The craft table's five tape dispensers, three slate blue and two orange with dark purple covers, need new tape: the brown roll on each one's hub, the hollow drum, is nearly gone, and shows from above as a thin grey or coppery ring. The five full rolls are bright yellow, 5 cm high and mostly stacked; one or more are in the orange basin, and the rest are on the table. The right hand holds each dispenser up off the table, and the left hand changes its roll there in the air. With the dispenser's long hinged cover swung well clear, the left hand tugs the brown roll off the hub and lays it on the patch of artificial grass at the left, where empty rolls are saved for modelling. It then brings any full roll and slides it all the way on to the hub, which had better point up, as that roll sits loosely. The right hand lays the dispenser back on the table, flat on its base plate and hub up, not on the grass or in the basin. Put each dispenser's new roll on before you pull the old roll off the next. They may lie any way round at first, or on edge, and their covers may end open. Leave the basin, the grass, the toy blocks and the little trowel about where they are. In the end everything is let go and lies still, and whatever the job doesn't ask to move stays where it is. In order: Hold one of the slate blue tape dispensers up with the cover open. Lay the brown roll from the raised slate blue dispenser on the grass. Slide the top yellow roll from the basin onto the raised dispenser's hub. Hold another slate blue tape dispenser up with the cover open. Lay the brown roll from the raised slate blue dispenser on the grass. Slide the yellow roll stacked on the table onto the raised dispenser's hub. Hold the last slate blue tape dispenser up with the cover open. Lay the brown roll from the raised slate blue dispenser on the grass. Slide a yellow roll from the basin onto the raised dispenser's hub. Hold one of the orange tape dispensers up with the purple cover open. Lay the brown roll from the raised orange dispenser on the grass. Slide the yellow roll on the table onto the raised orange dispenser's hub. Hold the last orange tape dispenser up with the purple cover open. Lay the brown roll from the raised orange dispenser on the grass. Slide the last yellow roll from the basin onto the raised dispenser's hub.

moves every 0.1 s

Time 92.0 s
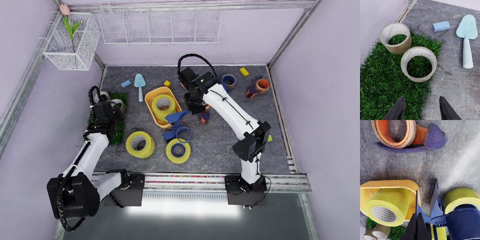C568 R506674336486599509536514408003 L409687340475570567594500535046

L524507454483507496500
L518505463486505497500
L518505463486505497500
L519505461485505496500
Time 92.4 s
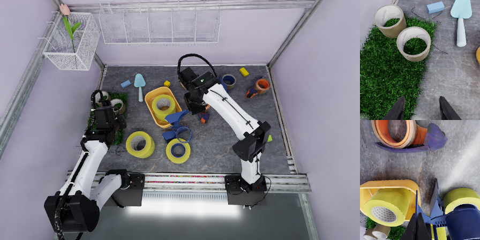C568 R506674336486599509536514408003 L415687329480577561596502529046

L522499456485506496500
L517497466488504497500
L516495466488504497500
L517495464487504497500
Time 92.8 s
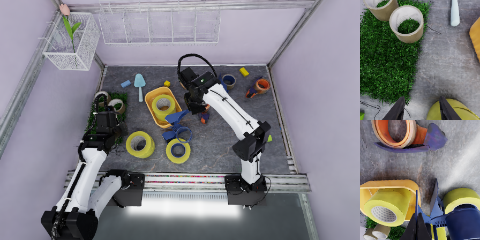C568 R506674336486599509536514408003 L420686318485583554597502524046

L520493460486505496500
L516493467489504497500
L513495469489503497500
L511498471489502498500
